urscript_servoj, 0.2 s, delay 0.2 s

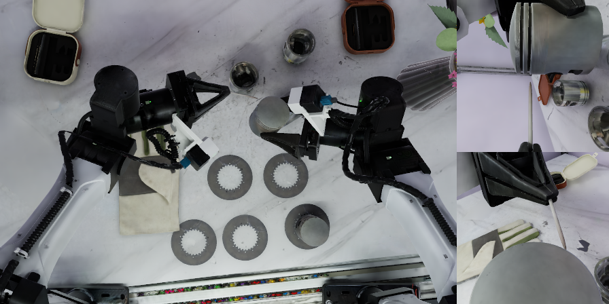R joints 11 99 57 3 -62 -22, 365 -80 159, 19 94 -30, 93 -27 -25, 57. L joints -20 106 65 18 50 98, 407 10 189, 27 -93 -24, -24 17 -95, 2. Camera 274 12 865, 5 -2 -100, -1 -100 2
servoj([0.1928, 1.7200, 0.9862, 0.0453, -1.0787, -0.3765]) # right
rq_move(101) # right
servoj([-0.3560, 1.8534, 1.1430, 0.3150, 0.8795, 1.7047]) # left
rq_move(250) # left

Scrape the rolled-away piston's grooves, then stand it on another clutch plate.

servoj([0.1864, 1.7370, 1.0159, -0.0158, -1.1537, -0.4082]) # right
rq_move(208) # right
servoj([-0.3641, 1.8527, 1.1642, 0.2833, 0.9069, 1.7027]) # left
rq_move(255) # left
